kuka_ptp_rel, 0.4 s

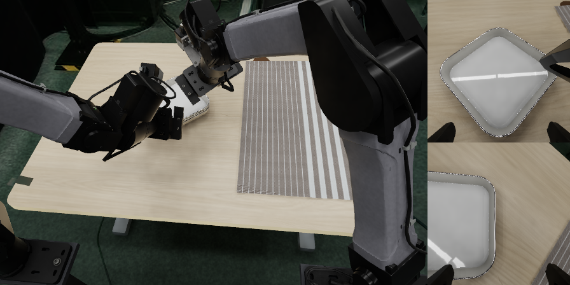R joints 39 117 85 -21 10 -8, 421 2 92, 55 25 -80, 62 -76 20, 92. L joints -47 94 38 12 -31 -28, 328 96 71, 80 -8 -60, -10 -99 0, 92. Camera -127 -99 567, 61 11 -79, 11 -99 -5

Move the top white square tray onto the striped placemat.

R: PTP_REL {A1 -0.01, A2 -0.12, A3 -0.11, A4 -0.02, A5 -0.05, A6 -0.04}
L: PTP_REL {A1 0.02, A2 -0.07, A3 -0.01, A4 0.20, A5 -0.17, A6 -0.06}
